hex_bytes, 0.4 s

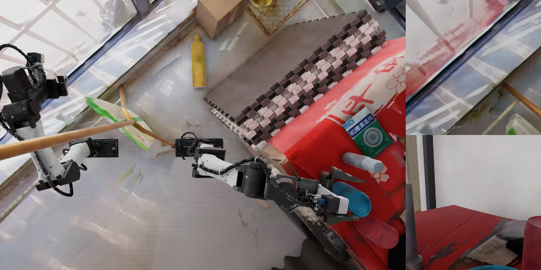R 389 748 -207, 96 -25 -13, -14 0 -99, 86. L -473 1120 112, 1 88 47, 100 -1 1, 93. Camera 852, 3 100 -7, 100 -3 0

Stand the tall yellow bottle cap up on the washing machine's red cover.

9107F164780D87D7FF11F800800800800800800000
